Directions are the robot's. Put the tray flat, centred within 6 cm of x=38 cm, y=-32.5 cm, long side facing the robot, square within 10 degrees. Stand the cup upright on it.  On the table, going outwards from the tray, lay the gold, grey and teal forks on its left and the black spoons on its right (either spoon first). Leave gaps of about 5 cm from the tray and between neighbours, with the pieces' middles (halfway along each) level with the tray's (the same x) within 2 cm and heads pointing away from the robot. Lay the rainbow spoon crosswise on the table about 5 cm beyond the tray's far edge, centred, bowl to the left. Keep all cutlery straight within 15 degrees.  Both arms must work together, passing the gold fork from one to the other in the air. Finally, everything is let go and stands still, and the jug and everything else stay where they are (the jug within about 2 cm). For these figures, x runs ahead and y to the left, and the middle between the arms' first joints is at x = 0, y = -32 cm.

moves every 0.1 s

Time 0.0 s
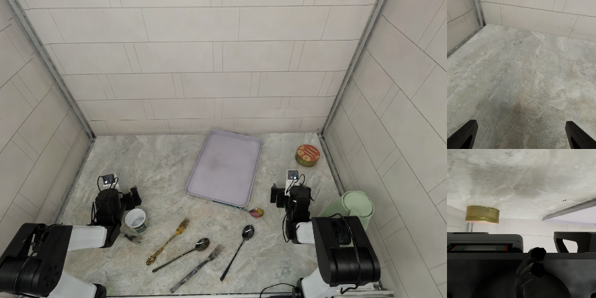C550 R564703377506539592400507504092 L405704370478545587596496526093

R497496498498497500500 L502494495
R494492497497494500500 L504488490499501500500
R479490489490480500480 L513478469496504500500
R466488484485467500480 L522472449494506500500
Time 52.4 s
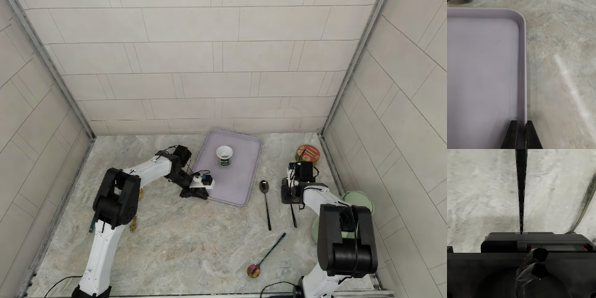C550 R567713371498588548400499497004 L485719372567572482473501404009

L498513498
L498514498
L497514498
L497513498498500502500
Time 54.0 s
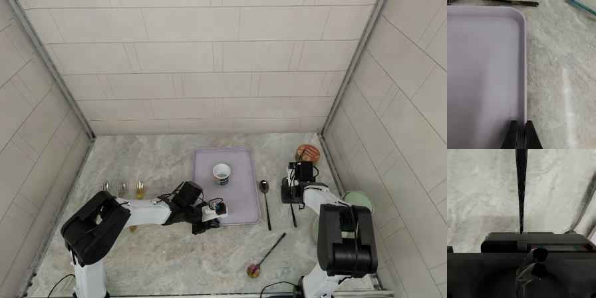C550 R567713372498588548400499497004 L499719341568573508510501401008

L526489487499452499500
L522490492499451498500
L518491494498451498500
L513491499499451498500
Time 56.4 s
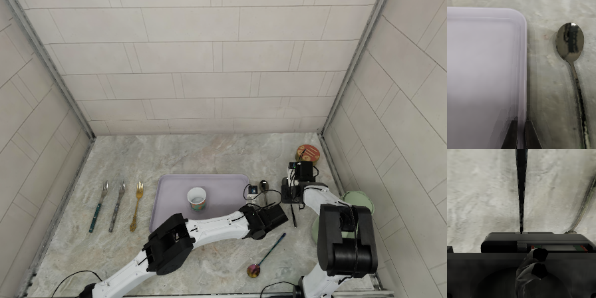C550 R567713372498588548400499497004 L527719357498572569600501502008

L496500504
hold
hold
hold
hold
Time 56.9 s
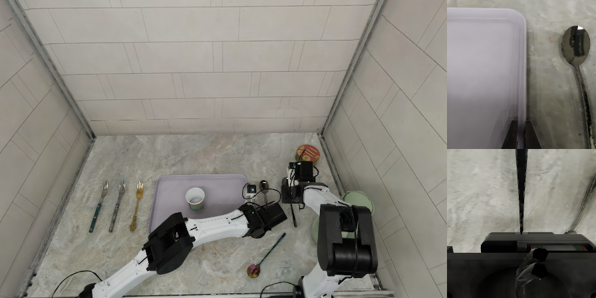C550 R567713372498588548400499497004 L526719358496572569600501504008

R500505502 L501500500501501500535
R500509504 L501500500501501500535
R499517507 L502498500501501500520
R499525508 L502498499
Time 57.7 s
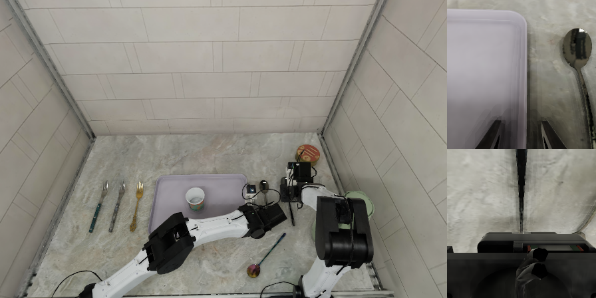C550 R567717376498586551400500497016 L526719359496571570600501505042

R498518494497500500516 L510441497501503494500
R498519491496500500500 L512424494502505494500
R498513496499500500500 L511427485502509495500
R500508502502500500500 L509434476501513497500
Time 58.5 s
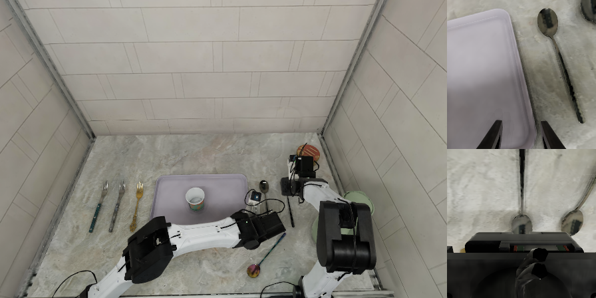C550 R567706380499582557400500497024 L524709340508577564596511474039

R497470486494500501500 L547464413502551489492
R496496474486500501500 L550459424502547485495
R496513473485500501500 L544467452503533484495
R497514479488500501500 L534479472502522486500
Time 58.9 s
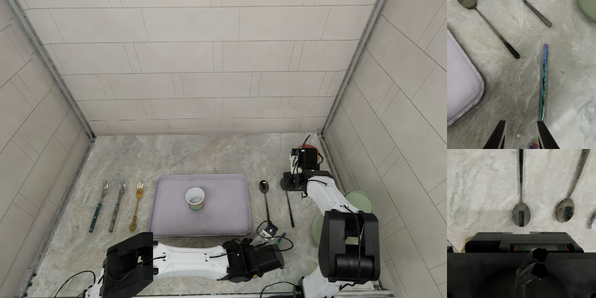C550 R567699378498584554400500497024 L532709318533579553578508439032

R498510487492500501500 L527491489502512487500
R499506492495500500500 L523499494502507488500
R498505495497500500500 L521498496502505489500
R499505496 L519496497502504490500
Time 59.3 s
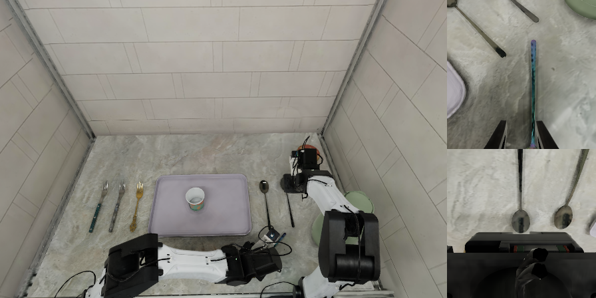C550 R567700375498587550400500497024 L535714316540577550574506433031

R499504497 L517489497502503491500
R500504497 L516483497502503491500
R500504498 L515481498502502492500
R500503498 L514482497502502492500
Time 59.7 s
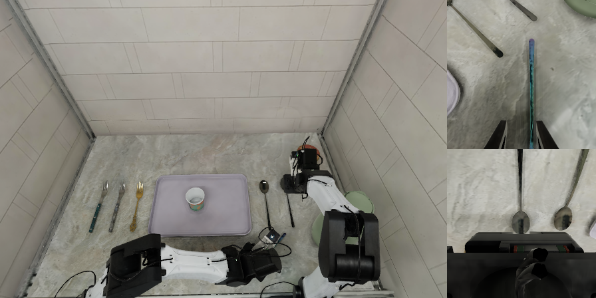C550 R567700375498587549400500497024 L536715316541576550573505432031

R500503499 L513483497502502493500
R500503499 L513483497502502493500
R500503499 L511484498501502494500
R500503499 L509486499501501495500
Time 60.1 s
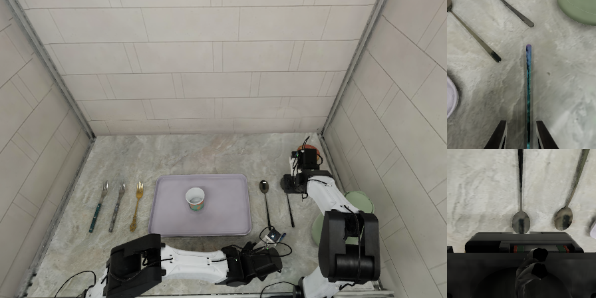C550 R567700375499587549400500497024 L537714316544575550573503432031

R499503499 L506488499501501496500
R500503499 L505489499500501497500
R500503499 L503490499
R499503499 L502491499
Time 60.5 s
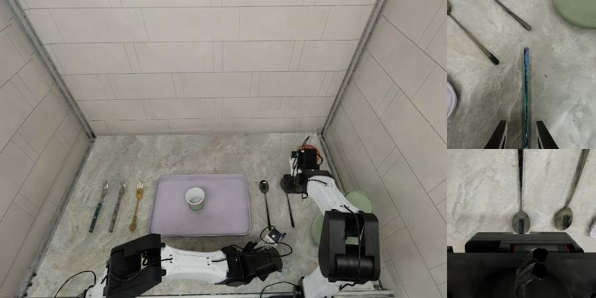C550 R567700375499587549400500497024 L538713316545574550573502431031

R499503499 L502491499
R499502499 L502492500
L501494500
L501497500
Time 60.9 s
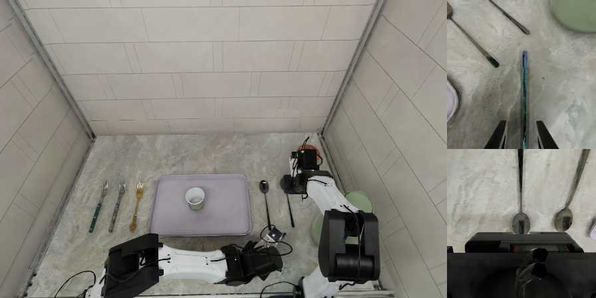C550 R567701374499588548400500497024 L539711316546573550572501431031

hold
hold
hold
hold
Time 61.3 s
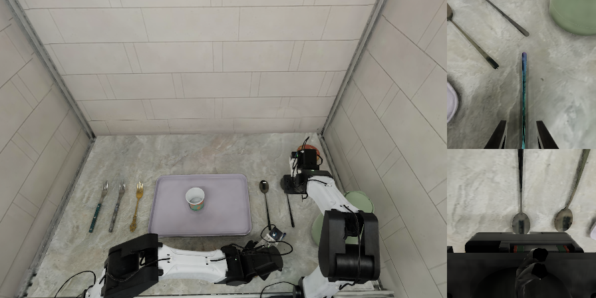C550 R567701374499588548400500497024 L539711316547573550572501431031

hold
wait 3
L500504500
L500507499
L500516499
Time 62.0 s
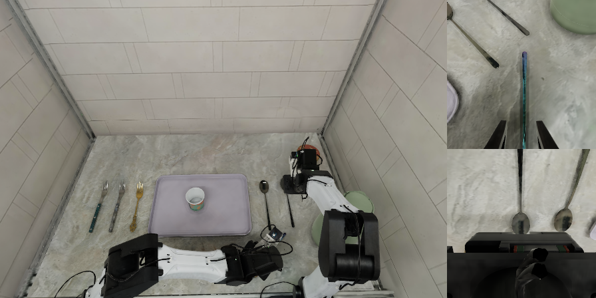C550 R567701374499588548400500497024 L539711316546573550572501431031

L501525499
L500530498
L498536498
L495541497500500504500
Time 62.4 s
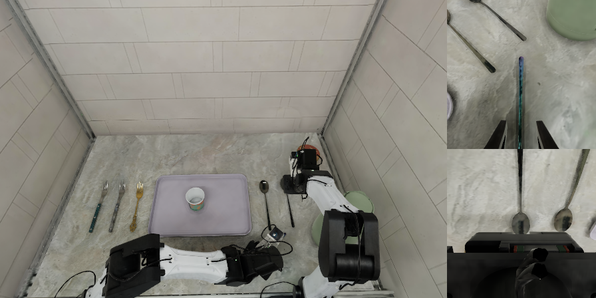C550 R567701374499588548400500497024 L541712317549571550572499431031

L493541497500500504500
L493538498500500504500
L493536498500499504500
L494535499500499504470
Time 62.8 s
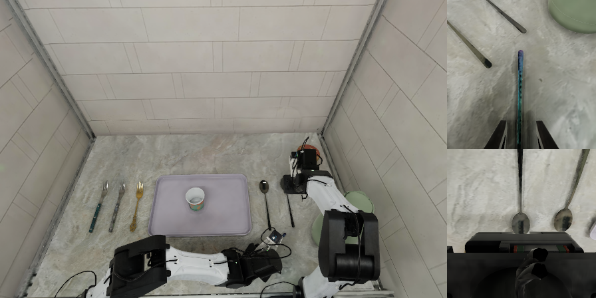C550 R567701374499588548400500497024 L541716316549571550572499431021

L493535499500499504470
L492533499500499504489
L491530499500499504500
L491527499500499505500
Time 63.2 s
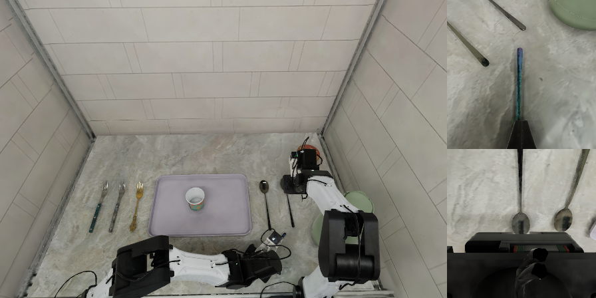C550 R567701374499588548400500497024 L541718316550571550572499431000

L491526499500499505500
L491514499500499505500
L491501499500499505500
L490475501500500505500
L490449504500500504500
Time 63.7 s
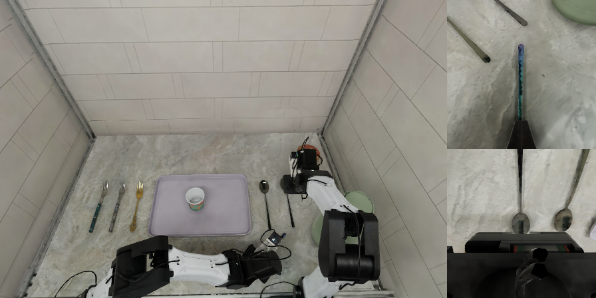C550 R567701374499588548400500497024 L539717316547573550572501431000

L481428522501504503500
L475414539503508502500
L460432561504513504500
L450457575505516507500
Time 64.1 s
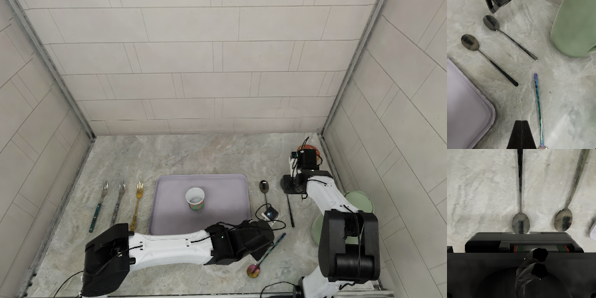C550 R567701374499588548400500497024 L533691329551570550568502427000

L446486576506521509500
L446506569505525511500
L451512563505527510500
L456506562506529506500
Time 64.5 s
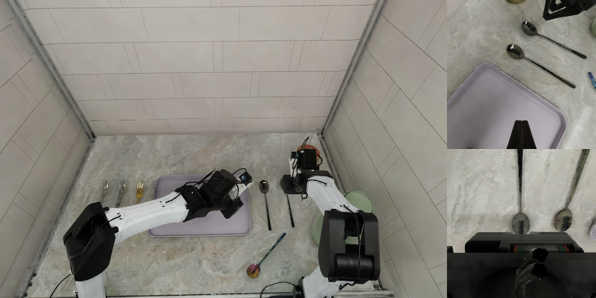C550 R567701374499588548400500497024 L512689357551573546556512418000

L458503563507529504500
L461502565507530503500
L463504567507530503500
L462507565506530503500
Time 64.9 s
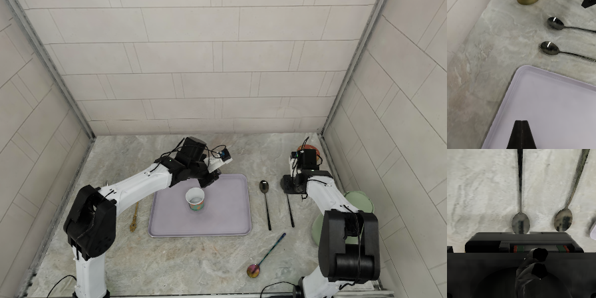C550 R567701374499588548400500497024 L498687380557571541541519411000

L460509562505529503500
L458510559505529502500
L461518551503528502500
L464526543501526501500
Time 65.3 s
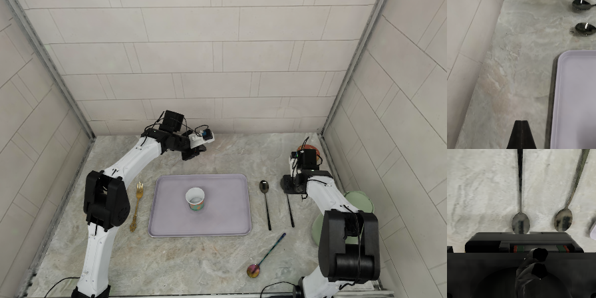C550 R567701374499588548400500497024 L483686407563568537521531407000

L476540520497521501500
L487550501494516501500
L497555487491511500500
L504551491494508498500
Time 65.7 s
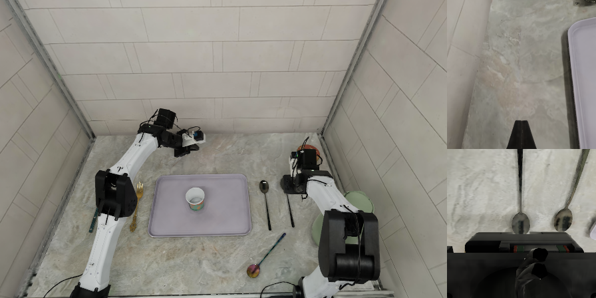C550 R567701374499588548400500497024 L475697415565570528506532406000

L506551495495506497500
L506550500496504497500
L505540501497503497500
L504530499497502497500
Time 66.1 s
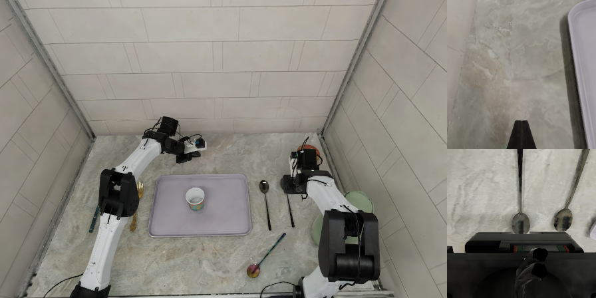C550 R567701374499588548400500497024 L475707416566571526504531405000

L503520497497502497500
L503515496497502497500
L503514495496502497500
L503515494495502497500
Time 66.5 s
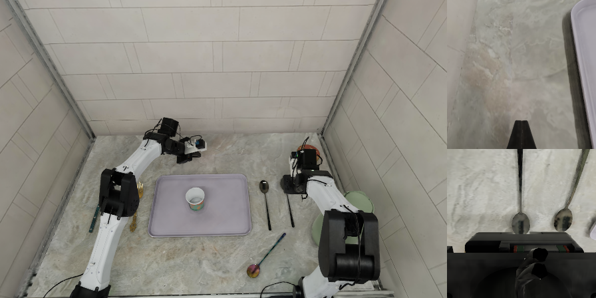C550 R567701374499588548400500497024 L475708416566570527504533406000

L502515494495502498500
L502515494495502498500
L501513495496501499500
L500507497
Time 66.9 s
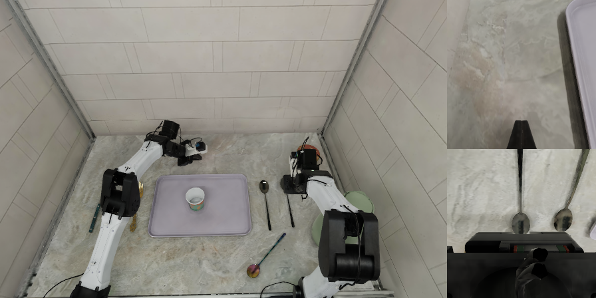C550 R567701374499588548400500497024 L476712415568570523503529404000

hold
L500498500
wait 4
L500493499
L501488498
